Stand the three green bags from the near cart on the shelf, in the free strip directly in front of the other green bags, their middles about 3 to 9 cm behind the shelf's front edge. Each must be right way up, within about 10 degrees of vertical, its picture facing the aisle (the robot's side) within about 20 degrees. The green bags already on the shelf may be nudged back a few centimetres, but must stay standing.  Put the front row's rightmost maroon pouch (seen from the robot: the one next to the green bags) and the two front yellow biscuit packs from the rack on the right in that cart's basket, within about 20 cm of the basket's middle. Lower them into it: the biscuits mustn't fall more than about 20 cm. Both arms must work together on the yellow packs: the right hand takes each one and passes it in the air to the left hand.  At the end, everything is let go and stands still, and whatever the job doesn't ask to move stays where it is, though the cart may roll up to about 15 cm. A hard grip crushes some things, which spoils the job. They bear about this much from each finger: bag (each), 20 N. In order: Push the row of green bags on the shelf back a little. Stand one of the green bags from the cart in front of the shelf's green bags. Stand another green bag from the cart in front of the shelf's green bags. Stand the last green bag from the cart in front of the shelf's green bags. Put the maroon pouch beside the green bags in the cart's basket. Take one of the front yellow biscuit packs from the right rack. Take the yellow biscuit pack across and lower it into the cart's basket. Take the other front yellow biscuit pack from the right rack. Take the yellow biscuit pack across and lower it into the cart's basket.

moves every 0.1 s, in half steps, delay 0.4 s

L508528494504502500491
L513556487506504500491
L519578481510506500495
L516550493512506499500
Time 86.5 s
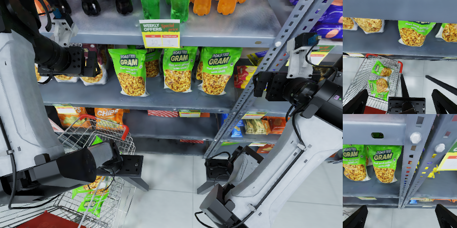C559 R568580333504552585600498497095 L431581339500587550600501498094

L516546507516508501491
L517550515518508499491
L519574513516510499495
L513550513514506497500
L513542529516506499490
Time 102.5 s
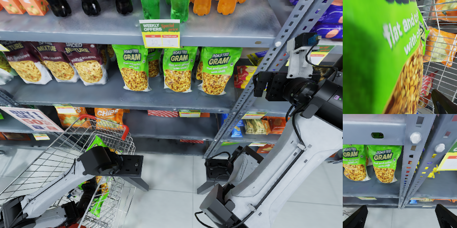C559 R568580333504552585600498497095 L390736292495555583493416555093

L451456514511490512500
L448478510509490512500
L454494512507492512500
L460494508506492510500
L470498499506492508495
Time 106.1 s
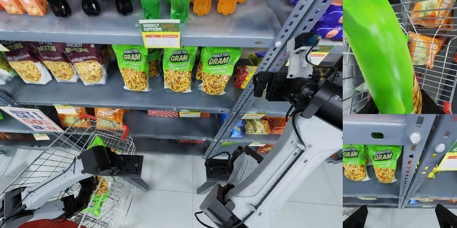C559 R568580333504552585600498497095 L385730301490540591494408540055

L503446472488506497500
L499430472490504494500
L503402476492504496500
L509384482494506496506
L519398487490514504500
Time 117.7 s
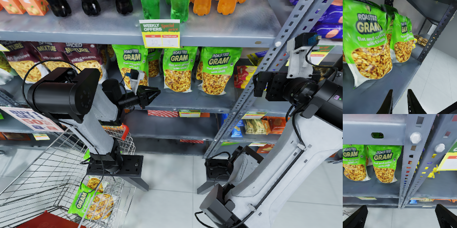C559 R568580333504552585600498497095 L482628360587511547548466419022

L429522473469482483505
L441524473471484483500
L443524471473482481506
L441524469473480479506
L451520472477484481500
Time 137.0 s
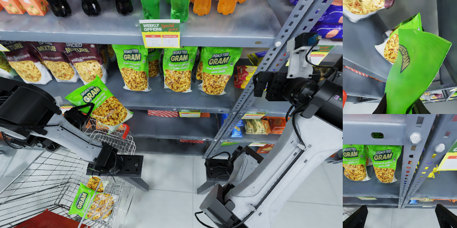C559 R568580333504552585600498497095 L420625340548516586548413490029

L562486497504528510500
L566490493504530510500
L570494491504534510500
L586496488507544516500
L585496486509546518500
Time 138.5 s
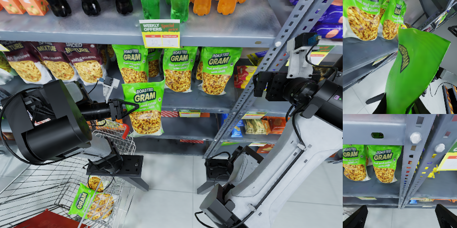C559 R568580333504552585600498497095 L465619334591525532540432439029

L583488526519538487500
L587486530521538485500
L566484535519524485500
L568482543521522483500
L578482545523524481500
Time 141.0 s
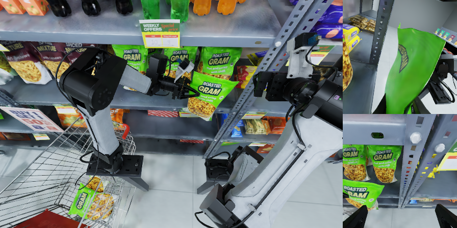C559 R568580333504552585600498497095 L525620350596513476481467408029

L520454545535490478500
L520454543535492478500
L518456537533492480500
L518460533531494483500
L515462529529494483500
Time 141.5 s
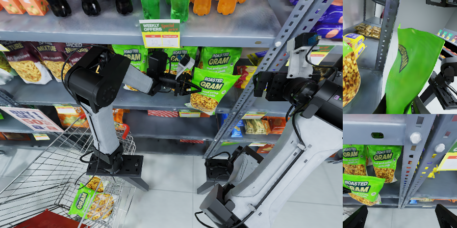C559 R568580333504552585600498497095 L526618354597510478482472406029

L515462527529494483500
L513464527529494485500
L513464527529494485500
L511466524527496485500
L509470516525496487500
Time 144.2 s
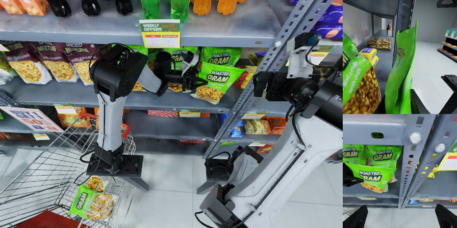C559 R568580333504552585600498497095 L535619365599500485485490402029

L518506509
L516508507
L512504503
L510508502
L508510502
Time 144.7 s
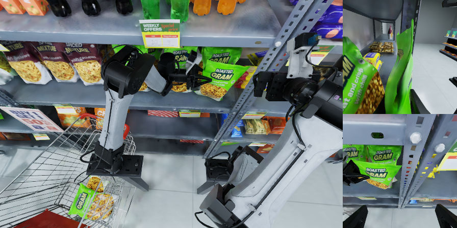C559 R568580333504552585600498497095 L539620369599496486486494401029

L508516502
L508516500
L506514500
L506512498
L506512500
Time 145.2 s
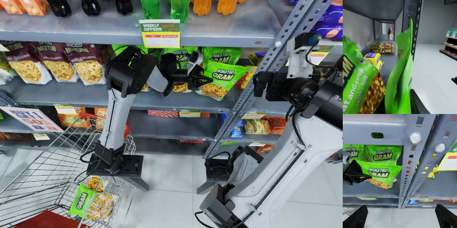C559 R568580333504552585600498497095 L541621370599496485485495401029

L506512500
L504512500
L504512500
L502512500
L502510498
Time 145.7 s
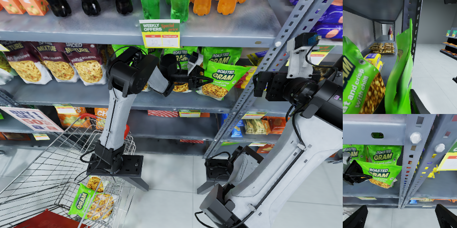C559 R568580333504552585600498497095 L541621370599495485485496401029

L500510498
L500508498
L500508498
L500508498
L500506498
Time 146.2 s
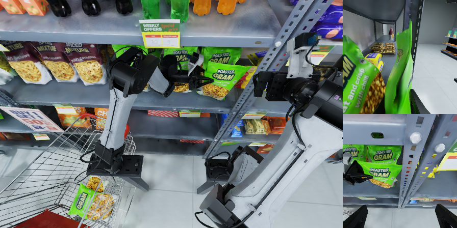C559 R568580333504552585600498497095 L541622370599495487486496401029

L500506498
L500504498
L500504498
L500504498
L500504498
L500504498
L500502498
L500502498
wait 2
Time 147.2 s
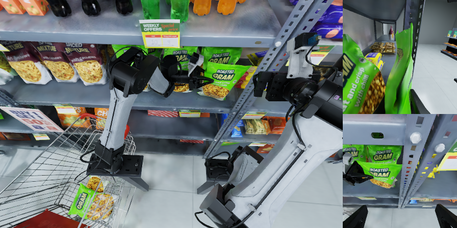C559 R568580333504552585600498497095 L542622370599495487486495401028

L498500498500500500524
L500500498500500500524
L498500498502500500514
hold
L496498500
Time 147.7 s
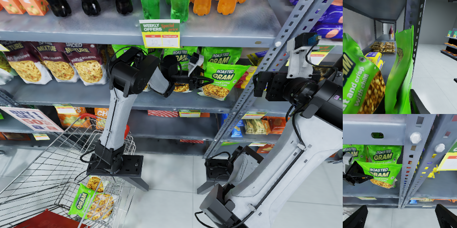C559 R568580333504552585600498497095 L542623370599495487486494401033

L496498502
L498496502
L498496502
L498496502
L498496502
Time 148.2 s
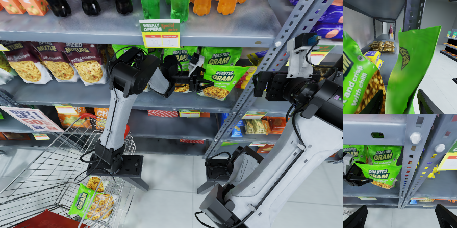C559 R568580333504552585600498497095 L542623370599496486486493401052

L498496502
L500496500
L500496500
L500496500
L500496500
L500496500
L500496500
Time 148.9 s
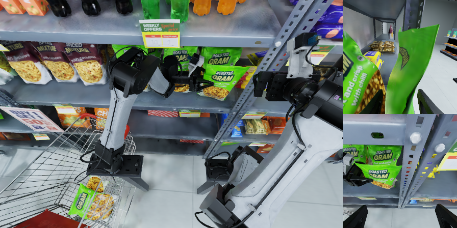C559 R568580333504552585600498497095 L542623370599496486486494401052

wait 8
L472498501500498500500
L446498502500496502500
L422496501500494504500
L414482504504494504500
L419466484508492504500
L426462465506490506500
L440470459502490506500
L442480459496488508500
L438496457488486511500
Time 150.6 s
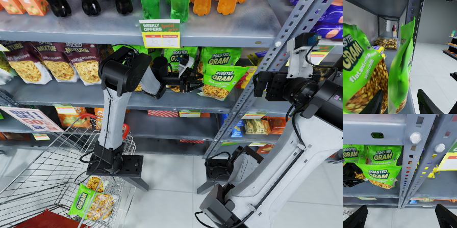C559 R568580333504552585600498497095 L530624370600498492491492401052

L432506453483482513500
L453506470486486511500
L453518478482486511500
L445534480477484513500
L427548471471482517500
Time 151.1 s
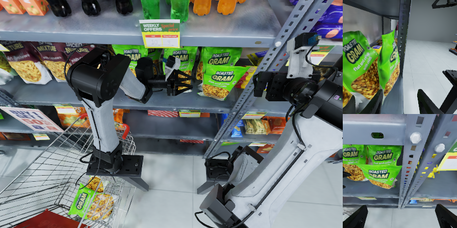C559 R568580333504552585600498497095 L516619360600502499499492400052

L445536478477486513500
L445536480476486511500
L441546479472486511500
L427554473469482513500
L423552473468480511495
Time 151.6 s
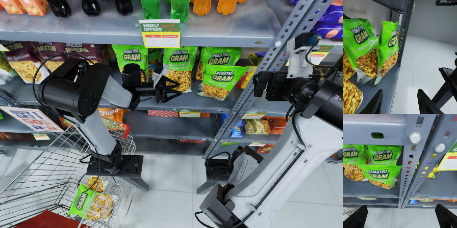C559 R568580333504552585600498497095 L504621355599509510511483402052

L425552469466480510495
L435552469466482508500
L434550467464482506500
L432550467464478504500
L447540468468484499500
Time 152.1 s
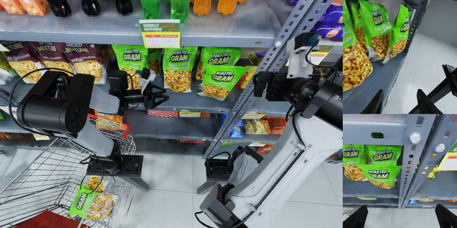C559 R568580333504552585600498497095 L491628353596518523527472408049

L446540466466480498500
L442538467462478496500
L432536467460470496495
L434536465458468496495
L442534463456470496500
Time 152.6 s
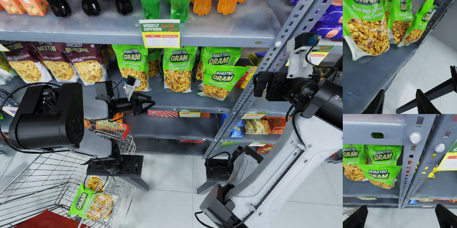C559 R568580333504552585600498497095 L476636351589527537545460420047

L444536464454470498500
L446536466452470498500
L445534472452470500500
L445534472452470502495
L447538470450470502495
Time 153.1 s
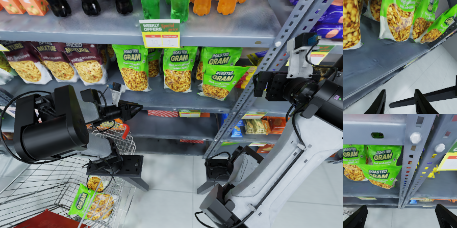C559 R568580333504552585600498497095 L461642348579536550561446443043

L446544466448470502500
L444546462446470502500
L440548461446470504500
L438548459448470504500
L436550455448470504495
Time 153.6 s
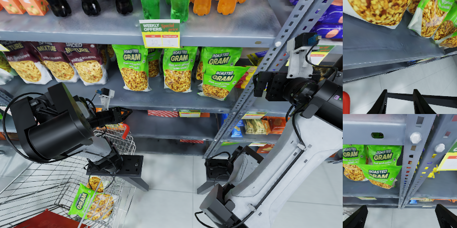C559 R568580333504552585600498497095 L448648345564552557574438472039

L436550451450470504495
L456538460460478502500
L458536458462478502500
L454540454462476502500
L454536456466476500500
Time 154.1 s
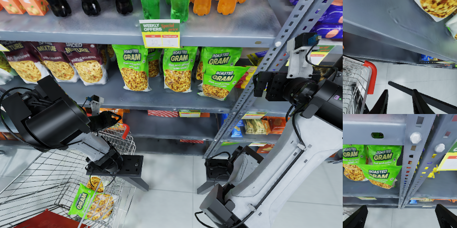C559 R568580333504552585600498497095 L434657340548570553581441505035

L452540452468476501500
L450542450470476503500
L448542450470476505500
L448544446470476505495
L447546442472476505495
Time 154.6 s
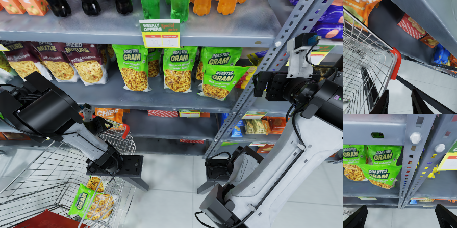C559 R568580333504552585600498497095 L423665334536582544581449528034

L447550436472476505500
L466536451478484503500
L468534451480486503500
L466538445480484503500
L463546432478480503500
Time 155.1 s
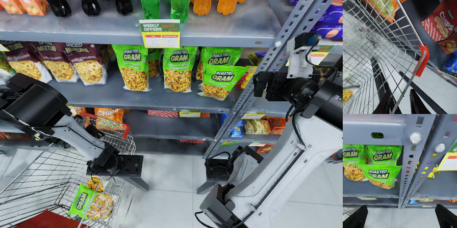C559 R568580333504552585600498497095 L412673324525590536577459549030

L475538443482486501500
L477536443482488503500
L477540439480486503500
L475548427478482501500
L483538441482486499500
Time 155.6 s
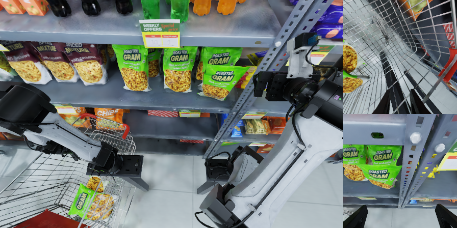C559 R568580333504552585600498497095 L404681314516595528570469564030

L483538439482488501495
L485540435482486501495
L487548423480482501500
L493538438484486499500
L491538440484488501500
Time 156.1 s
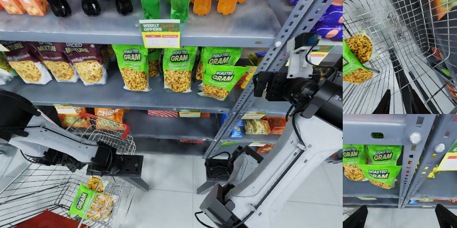C559 R568580333504552585600498497095 L398689303509598520564479574029

L489540436482488501500
L491550424482484499500
L497540438484486497500
L497540440484486499500
L497542438482486499500
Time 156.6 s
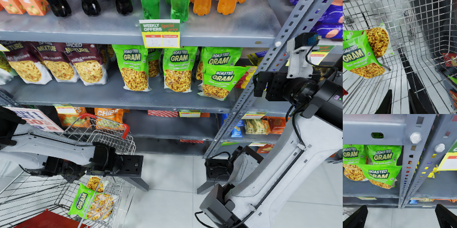C559 R568580333504552585600498497095 L393696291503599511555490583025

L497550428482482499500
L501540440486486497500
L497540440484486499495
L495542440484486501495
L497552432482484501500
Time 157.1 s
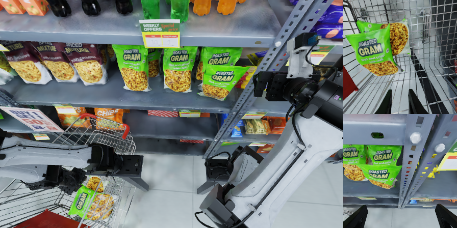C559 R568580333504552585600498497095 L389704278498600500545500589025

L504542446486486499500
L504548450488490497500
L504550454492492496500
L508556456494492496500
L517544469496494494500
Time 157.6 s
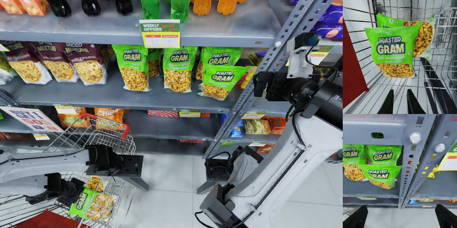C559 R568580333504552585600498497095 L385712265495599490534511593021

L521538481498498492500
L521538487500500490500
L524538489502500490500
L528536491504500490500
L530532497504500490500
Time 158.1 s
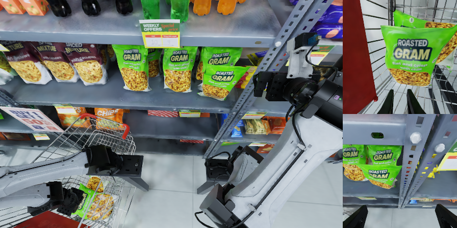C559 R568580333504552585600498497095 L382720256492598484528518594021

L528530501504500490500
L528530501504500490500
L528528501504500490500
L528528501504500490500
L528522505504500490500
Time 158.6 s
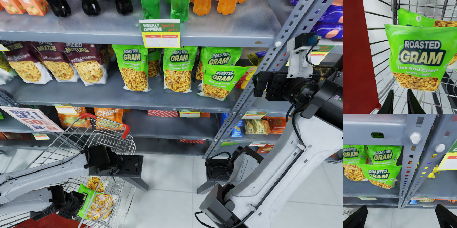C559 R568580333504552585600498497095 L382724252491598483528519594021

L528518509504500490500
L529516511506498490500
L531516511506498490500
L531516511506498490500
L533516513506498490500
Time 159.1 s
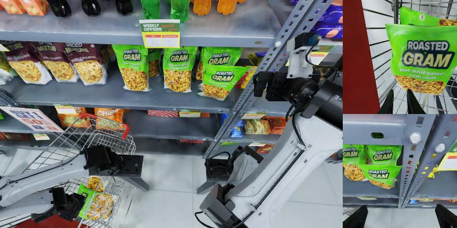C559 R568580333504552585600498497095 L382727250491598482529520594021

L529512511504498490500
L520506509504500492500
L512502505
L508502504
L504500502
hold
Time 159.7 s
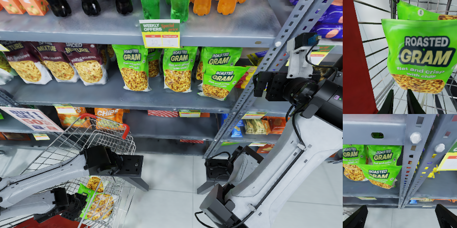C559 R568580333504552585600498497095 L384729251493598483529518594021

hold
hold
hold
L483514489488502505495
L469528479476502509495
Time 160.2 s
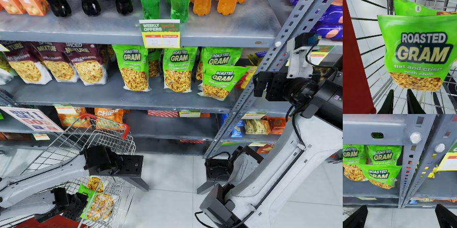C559 R568580333504552585600498497095 L385729251495599484529516594021

L459538472466502512493
L446538466461504516493
L438534461459502518494
L436530453457500522495
L446526458465498520500
L456522466475498517500
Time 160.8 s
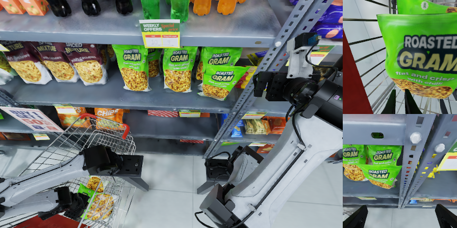C559 R568580333504552585600498497095 L384735250495597476532524592013

L463520474485498515500
L469524481490498510500
L481526487494500506500
L487528489496500504500
L494526490
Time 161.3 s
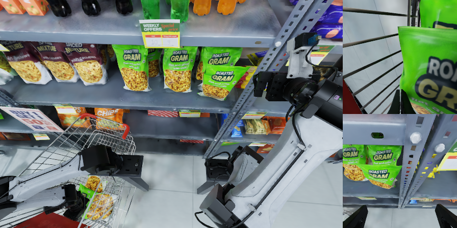C559 R568580333504552585600498497095 L377743244488590458531543584004

L500528494
L510530498502500502500
L516532501506500500500
L532526501508498498500
L546518498510498498500
